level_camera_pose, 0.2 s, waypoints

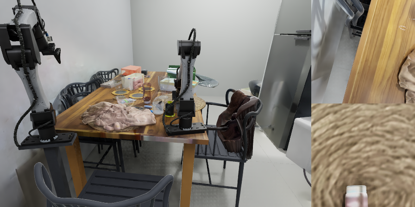R 155 433 1124, 1 72 69, 100 0 -2, 33. L -548 137 927, -5 89 46, 99 -2 15, 93. Camera 451, 0 37 93, 100 0 0
R539608531501572569600500498033 L363534482495589546599498515093

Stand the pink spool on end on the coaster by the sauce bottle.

R539609531501575566600500498034
